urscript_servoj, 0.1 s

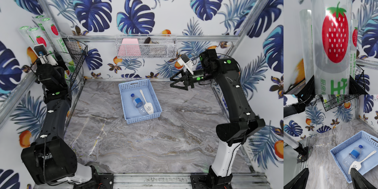R joints 9 116 139 -86 -64 -40, 382 -95 369, 5 92 -38, 92 -19 -35, 73. L joints 18 89 80 26 -11 3, 461 489 467, 84 47 27, 49 -87 0, 48. Camera -56 61 808, 63 0 -78, 0 -100 0
servoj([0.1622, 2.0265, 2.4196, -1.5030, -1.1185, -0.6940]) # right
rq_move(58) # right
servoj([0.3209, 1.5448, 1.3913, 0.4473, -0.1853, 0.0569]) # left
rq_move(125) # left

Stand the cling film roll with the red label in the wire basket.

rq_move(55) # right
servoj([0.3282, 1.5119, 1.3387, 0.5055, -0.1851, 0.0633]) # left
rq_move(242) # left
